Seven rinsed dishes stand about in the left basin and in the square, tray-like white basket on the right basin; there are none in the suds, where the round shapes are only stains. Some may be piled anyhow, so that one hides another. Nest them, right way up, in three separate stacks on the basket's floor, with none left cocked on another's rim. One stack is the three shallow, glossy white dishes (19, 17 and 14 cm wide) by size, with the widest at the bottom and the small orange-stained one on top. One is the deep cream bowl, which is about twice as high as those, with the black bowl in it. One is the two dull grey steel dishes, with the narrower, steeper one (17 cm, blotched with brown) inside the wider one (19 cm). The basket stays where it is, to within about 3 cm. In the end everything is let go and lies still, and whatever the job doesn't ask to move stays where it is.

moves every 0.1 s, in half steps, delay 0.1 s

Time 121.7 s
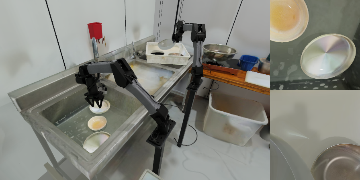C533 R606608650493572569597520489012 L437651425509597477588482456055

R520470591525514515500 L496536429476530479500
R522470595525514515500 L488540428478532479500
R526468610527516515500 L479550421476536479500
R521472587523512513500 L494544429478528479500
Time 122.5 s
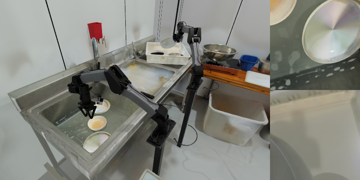C533 R616611672502566575595522478012 L426661412507594467576473440055

R526498571519512512500 L499566456489510489500
R526502571523510513500 L508562469491508489500
R525498579529510513500 L513568473491506489500
R518486570529508511500 L525566471490504485500
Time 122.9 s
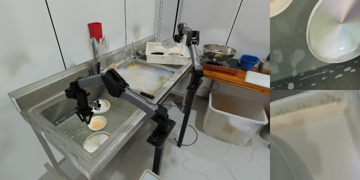C533 R622617680506566575594522473012 L422668410503594467575476438055

R514476570533508512500 L532566469488504483500
R511464568537506512500 L532558469488504483500
R506458569541504511500 L532552469488502483500
R507460565539504510500 L534550470488502483500
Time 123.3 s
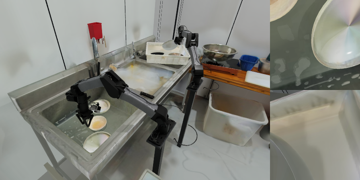C533 R625622685508563577593523471012 L421673410503594467574476438055

R508462559537504510500 L538548468488502481500
R502468551531502511500 L536540468488502483500
R499472544527500511500 L538534468488502481500
R496474540525500511500 L540532468488502481500
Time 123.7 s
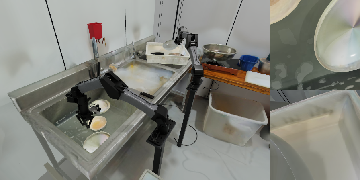C533 R627623688510560579592524471012 L421675410503594467574476438055

R496476540523500511500 L540530468488502481500
R494476538523500511500 L540530468488502481500
R494472538523500511500 L540530468488502481500
R494464536523500511500 L540530468488502481500
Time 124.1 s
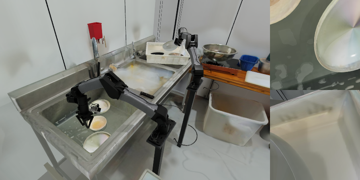C533 R627626688510561579592524470012 L421675409503594466574475438055

R494458536525500511500 L533526472490502483500
R494456534525500511500 L526516481493502487500
R494456534525500511500 L517502490495502491500
R494456534525500511500 L513496495497502494500
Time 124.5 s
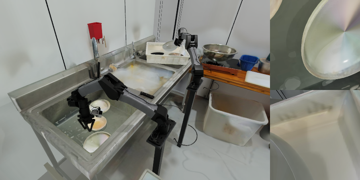C533 R627626688510561579592524470012 L424679406508592463572469438055

R494456534525500511500 L510494497
R494456534525500511500 L510494497
R494456534525500511500 L510494497
R494458532523500511500 L510494497
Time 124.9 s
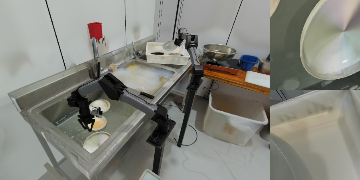C533 R627625689510559580592525470012 L424679406508592463572469438055

R495464526519498508500 L510494497
R494472519515498506500 L510494497
R492478515511496505500 L510494497
R491480513512496503500 L510494497
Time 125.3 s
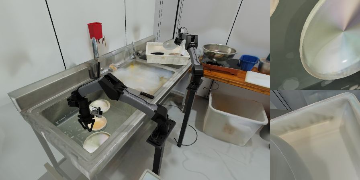C533 R628623691510556582591528469012 L424679406508592462572469438055

R491482513510496503500 L510494497
R491482511510496503500 L508494499
R491484511510496503500 L506496499
R491484511510496503500 L502496500
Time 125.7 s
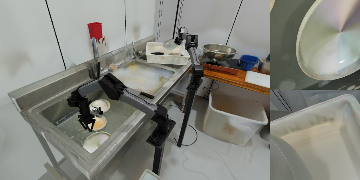C533 R628623691510556582591528470012 L426679405510592462571467438055

R489484511510496503500
R489486509508496503500
R489488509508494503500
R489488509508494503500
R491488509508496503500
R489488509508496503500
R491488509508496503500 L498498502
R489488509508494503500 L498498502
R491488509508494503500 L498498502
R489488509508496503500 L498498502
R489488509508496503500
R489506513506500505500
R484528516501506506500 L498498502
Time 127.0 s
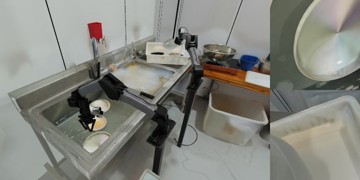C533 R628622691510555583591529470012 L426679405511592462571466438055

R484550518499510508500
R484562514497514508500
R489562507495516506500
R485536504498510504500
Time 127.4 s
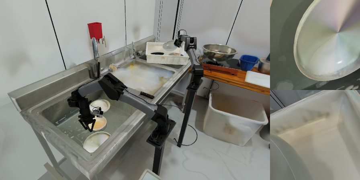C533 R629633693514558580587531462012 L426679405511592462571466438055

R481520506
R479508506502502500500
R481508506
R481514506500500500500
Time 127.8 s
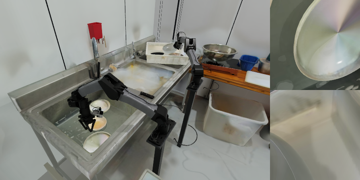C533 R629637693516560579586531459012 L426679405511592462571466438055

R481514504
R482514502
R484516496
R487518494
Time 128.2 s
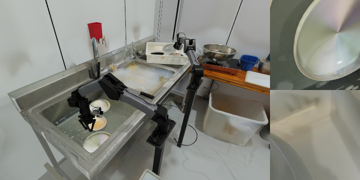C533 R630639694516560578586531459012 L426679405511592461571466438055

R487518492
R487498494
R487494491496496496500
R487494489494496495500
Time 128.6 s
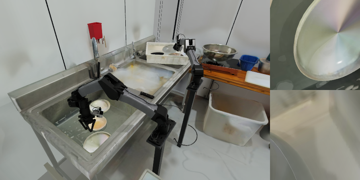C533 R629642694515559579584534458012 L426679405511592461571466438055

R487494489495494493500
R487494489495494493500
R487494489495494493500
R487494489495494493500
R487494489495494493500
R487494489495496493500
R489494489494496495500
R489496491496496496500
R491496491496496496500
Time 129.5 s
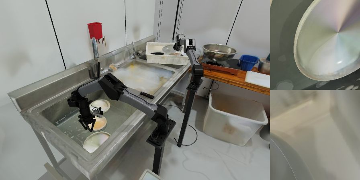C533 R629642694515559579585533459012 L426679405511592461571466438055

R491496491496496498500
R491496493
R491496493
R491498493
R491496495
R491496495
R491496495
R491496495
R491496495
R491496495
R491496495
R491498495494498497514
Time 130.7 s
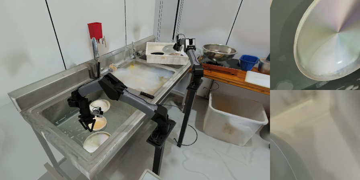C533 R629642693515559579585533459012 L426679405511592461571466438055

R491498495494498497513
R492506497494498499508
R494514501
R496524504
